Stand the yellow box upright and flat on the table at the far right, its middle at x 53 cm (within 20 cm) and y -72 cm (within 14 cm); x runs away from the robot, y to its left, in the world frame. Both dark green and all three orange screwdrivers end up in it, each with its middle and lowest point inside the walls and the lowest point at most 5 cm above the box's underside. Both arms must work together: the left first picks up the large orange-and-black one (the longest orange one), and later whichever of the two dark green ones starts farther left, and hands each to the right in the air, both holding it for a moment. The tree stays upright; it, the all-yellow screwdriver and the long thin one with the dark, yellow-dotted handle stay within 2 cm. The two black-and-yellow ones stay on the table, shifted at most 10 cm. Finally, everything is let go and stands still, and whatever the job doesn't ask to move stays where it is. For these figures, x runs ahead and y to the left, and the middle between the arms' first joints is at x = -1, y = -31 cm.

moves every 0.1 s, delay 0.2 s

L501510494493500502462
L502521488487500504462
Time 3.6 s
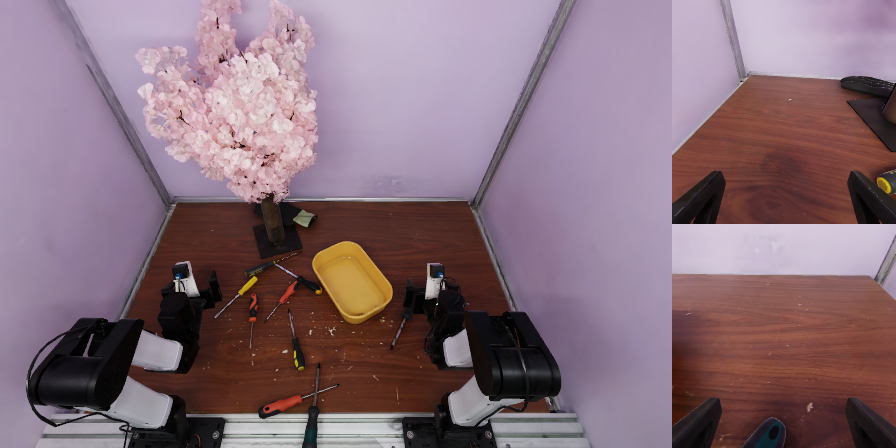C549 R565701377497534594600501502088 L405693376478520595597504522088

L507525477480501507517
L510527467475502510536
L514524458473504513483
L515525452470505515464
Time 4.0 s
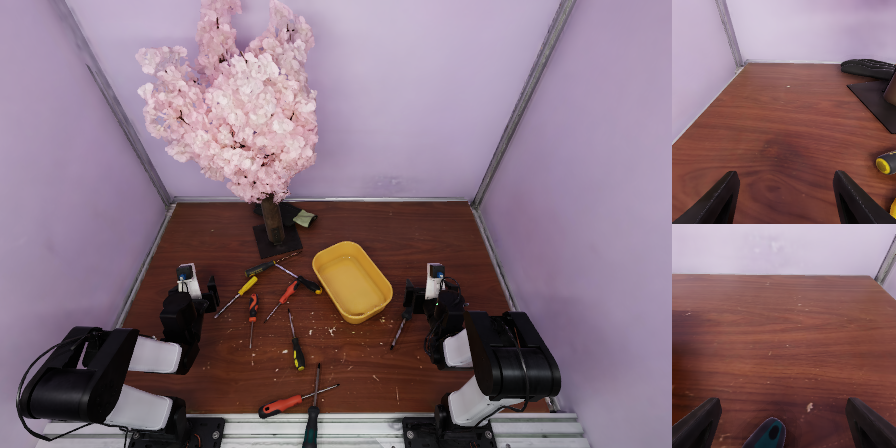C549 R565701377497534594600501502088 L407696373479529593598509520076

L517528446467507516480
L516529442465508517500
L518524439464511518500
L520521435463513518500
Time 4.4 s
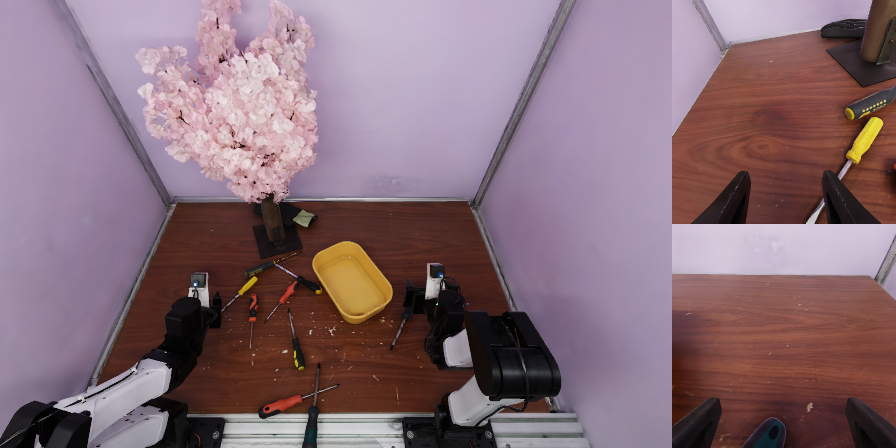C549 R565701377497534594600501502088 L417697360485547587597524504051

L525518431462517517500
L527515428463520516500
L530513427464523514500
L532511428465525513500
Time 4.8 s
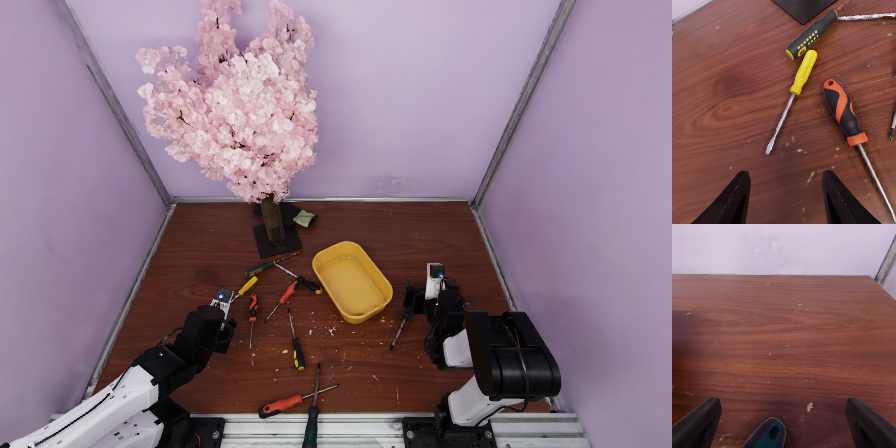C549 R565701377497534594600501502088 L429699346495567574591533476051

L535511428467528509500
L538510428467530507500
L539508429470531503500
L541504431472532500500
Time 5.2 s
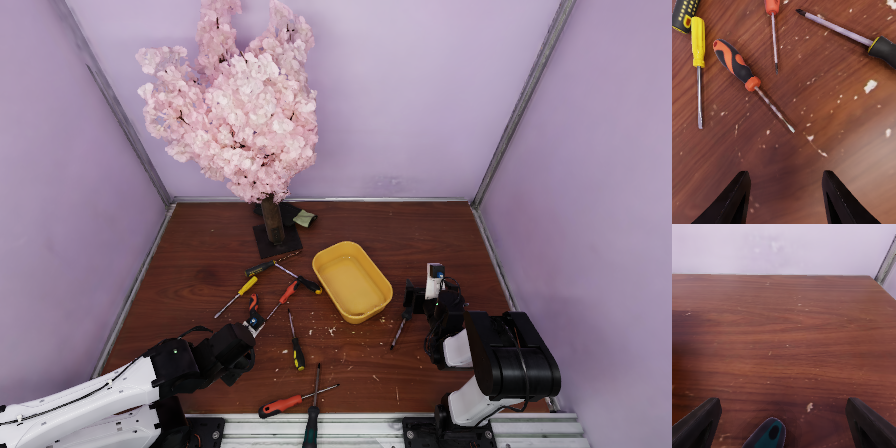C549 R565701377497534594600501502088 L445701325508587549573528437051

L536503439476529498500
L531503447479526497500
L521502462485519498500
L515500474491514498500
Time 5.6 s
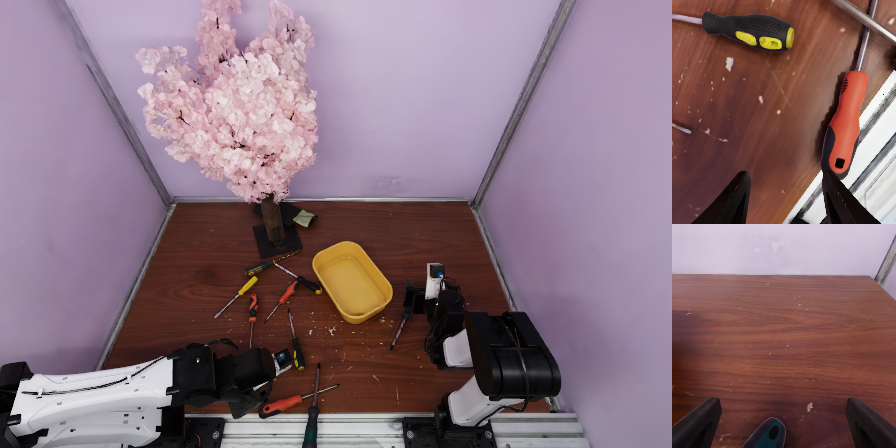C549 R565701377497534594600501502088 L459704305519596520546509412051

L510497486495508498500
L507496493497504498500
L504496497
L503496498
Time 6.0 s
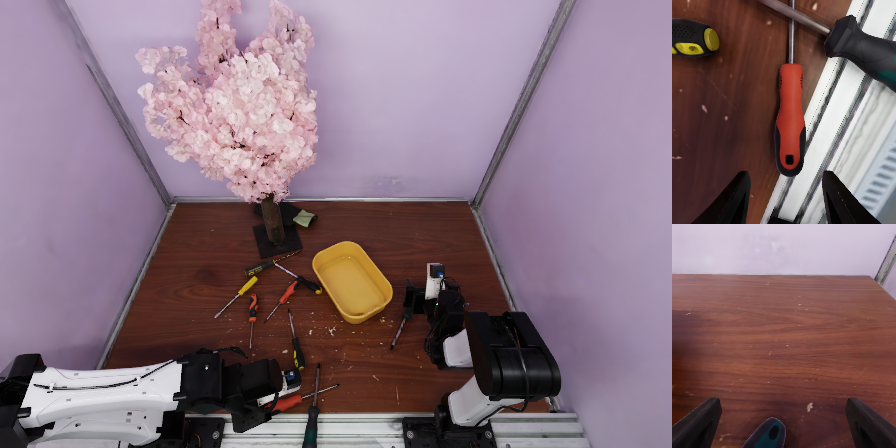C549 R565701377497534594600501502088 L462705298521597508534500406051

L503497499
L503496499
L502497499
hold
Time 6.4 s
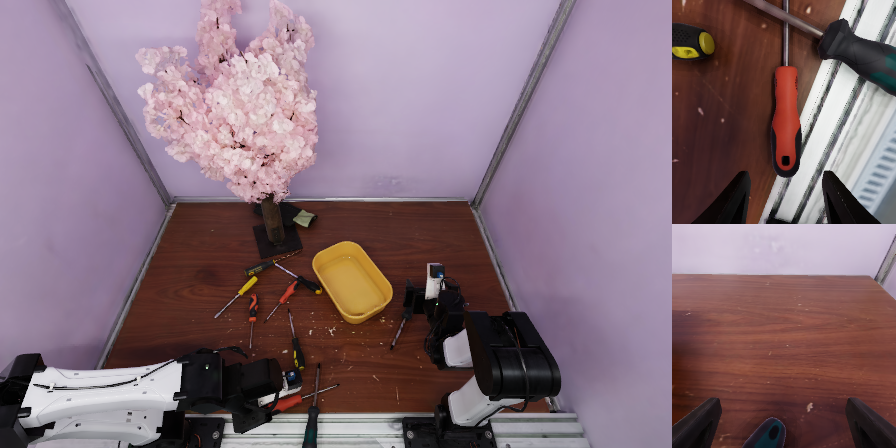C549 R565701377497534594600501502088 L463704297522597507533499406051

hold
hold
hold
hold
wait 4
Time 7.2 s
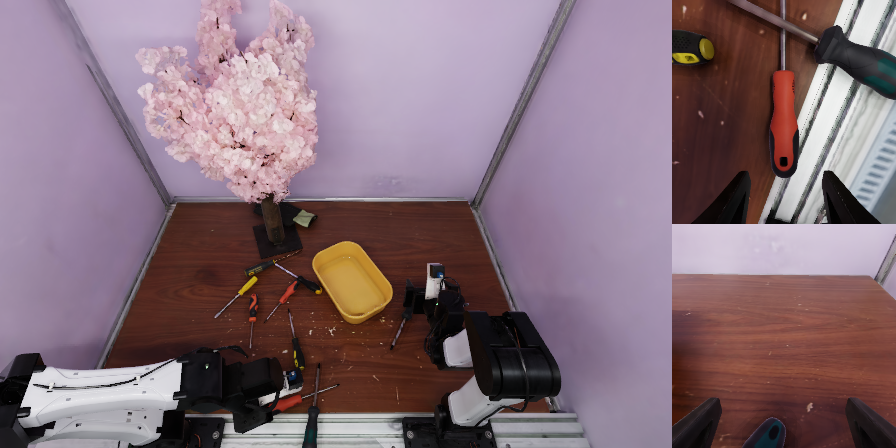C549 R565701377497534594600501502088 L464704297523597507533499405051

hold
hold
R500512492490502498460 L505503502
R499524485479504495460 L510506504
R486508483475504491464 L513514505500500501500
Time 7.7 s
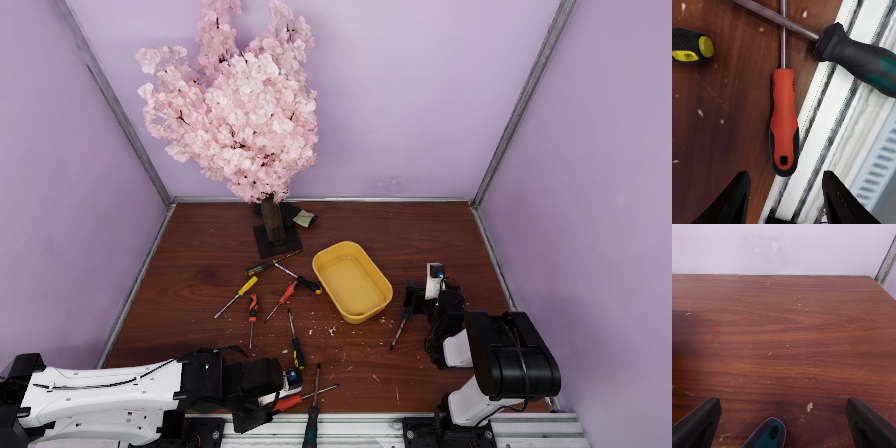C549 R565702376497535594600501502080 L463704297522597506533499405051

R474489486475503488484 L515519506500500501500
R461476487474500485491 L513522505500500501500
R458480482469500484500 L509523504500500501500
R458495478466500483500 L505522503500500502500
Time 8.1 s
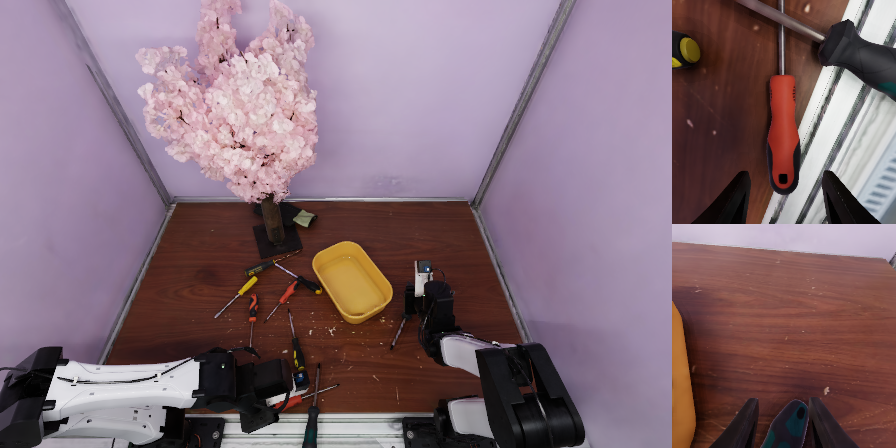C549 R553695375498550587600493507035 L466709298517598505532500405051

R460502476466499483500 L500522502499499503500
R463509476466499483500 L498519501499499503500
R463508476467498484500 L496515501
R461504478470497485500 L496510501
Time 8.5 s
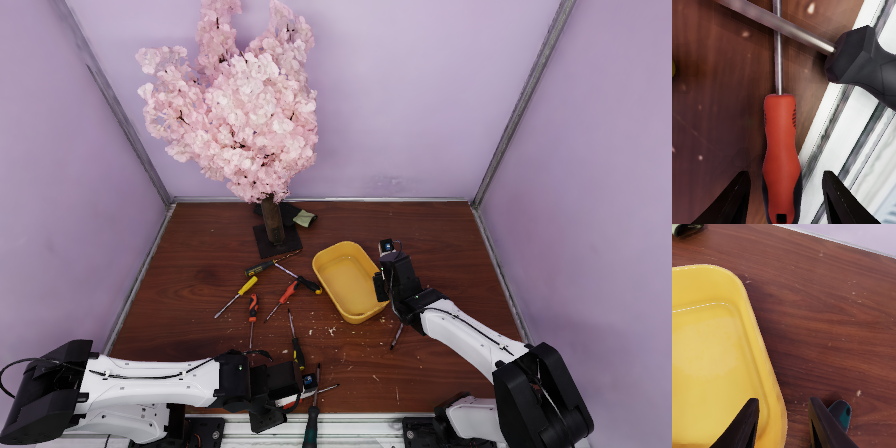C549 R536690373498569572597484517035 L468714298514599505531500405051

R460501478471496487500 L496507501
R460502479472496488500 L496506500
R461503480473495489500 L495506500
R462507480473495490500 L495507500
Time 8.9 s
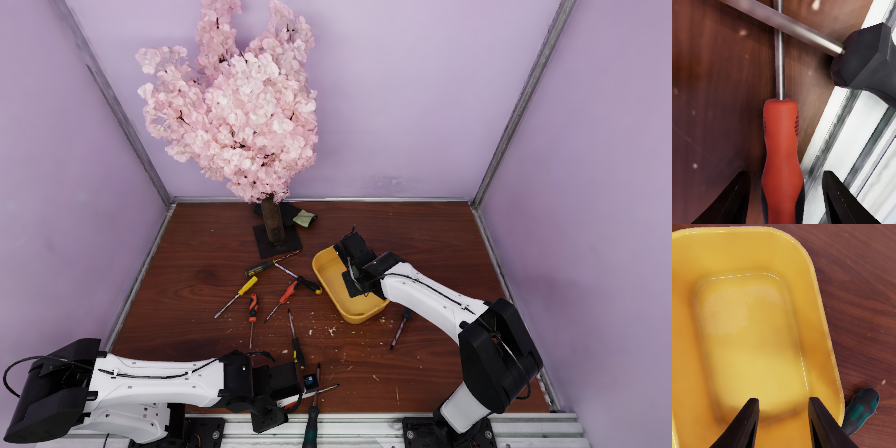C549 R516689371504587549592478531034 L468716298514599505532500405051

R463510480474494491500 L495505500
R466510482477494493500 L497503500
R470510483480495494500
R478506487485497495500
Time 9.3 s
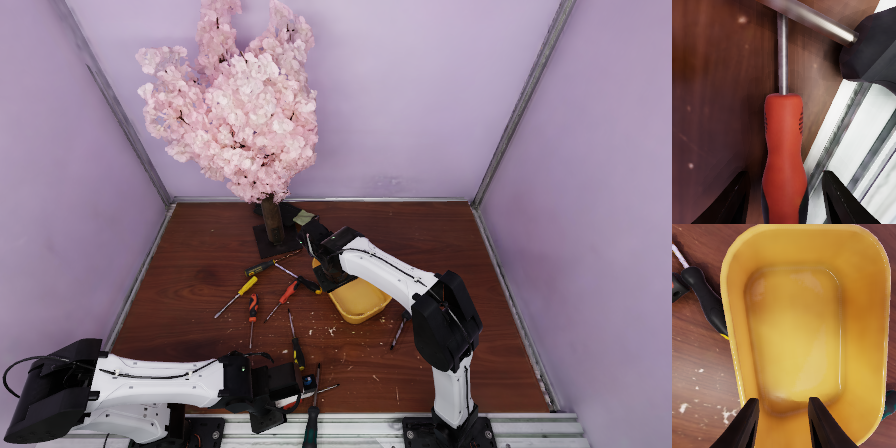C549 R502691371507595532589480541034 L467717298513599504532500405051

R484503491490498497500
R494501491493499497500
R500500491495500498500
R502500492496500498500
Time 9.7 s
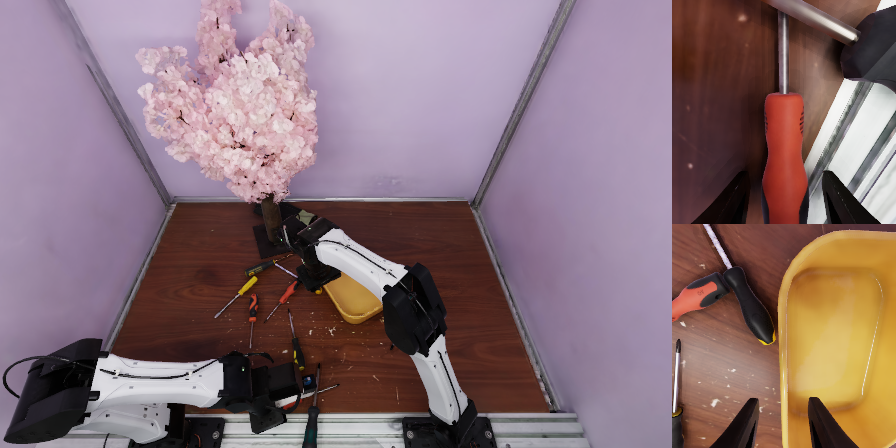C549 R493693370508598520586483548034 L467717298513599504532500405051

R501500493497500498500
R501500494498500498500
R501500494
R500500495
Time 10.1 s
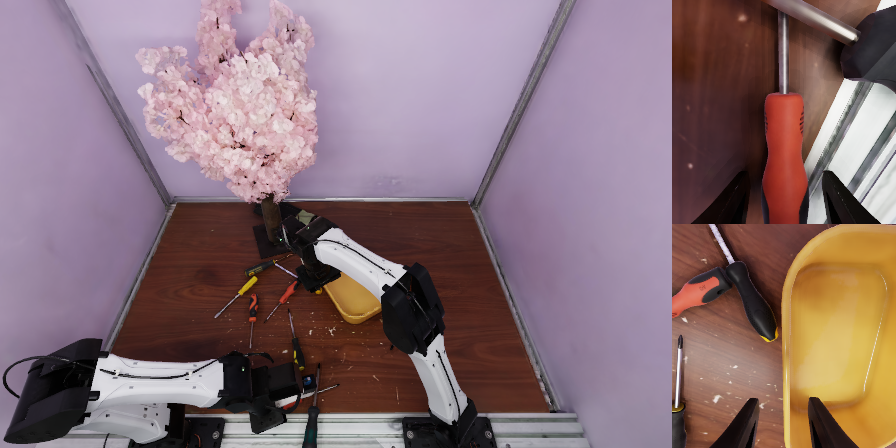C549 R493693369508598519586483548034 L467717298513599504532500405051

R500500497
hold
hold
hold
